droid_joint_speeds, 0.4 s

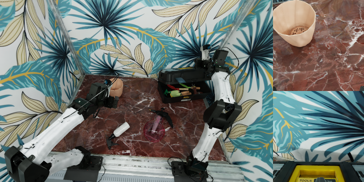R joints -13 121 127 -30 -25 -10, 607 -367 330, 89 24 -38, 25 -97 -2, 0. L joints -25 64 59 -36 -8 -8, 315 185 232, 72 -18 -66, -24 -97 1, 94. Camera -101 20 817, 64 1 -77, 6 -100 3

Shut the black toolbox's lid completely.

[0.06, 0.21, 0.31, -0.12, 0.06, 0.00, 1.00, 0.00, 0.00, 0.00, 0.00, 0.00, 0.00, 0.00]
